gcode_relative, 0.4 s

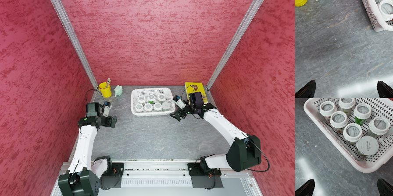R 333 -140 184, 40 56 -72, 80 -60 -2, 93. L 267 309 180, 54 -13 -83, -24 -97 0, 93. Camera -121 63 891, 63 -1 -78, 0 -100 1

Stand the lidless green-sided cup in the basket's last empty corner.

T1 G91 G1 X-19.6 Y-5.9 Z-10.3 A4.3 B-3.8 C-7.9 S93.4
T2 G91 G1 X0.0 Y0.0 Z0.0 A0.0 B0.0 C0.0 S93.4
